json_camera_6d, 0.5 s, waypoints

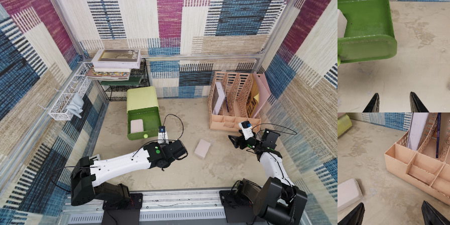R 390 127 837, -39 -29 87, 89 -35 28, 80. L -29 166 760, -6 -16 99, 100 -6 5, 41. Camera 880, -2 -64 -77
{"right": {"position": [0.390, 0.127, 0.837], "rotation": [-0.221, -0.891, -0.397, 0.894, -0.348, 0.282], "gripper": 0.080}, "left": {"position": [-0.029, 0.166, 0.760], "rotation": [-0.056, -0.986, -0.158, 0.997, -0.065, 0.048], "gripper": 0.041}}

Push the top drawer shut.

{"right": {"position": [0.389, 0.127, 0.837], "rotation": [-0.222, -0.891, -0.397, 0.894, -0.348, 0.283], "gripper": 0.080}, "left": {"position": [-0.081, 0.111, 0.785], "rotation": [-0.101, -0.952, -0.289, 0.984, -0.139, 0.115], "gripper": 0.040}}
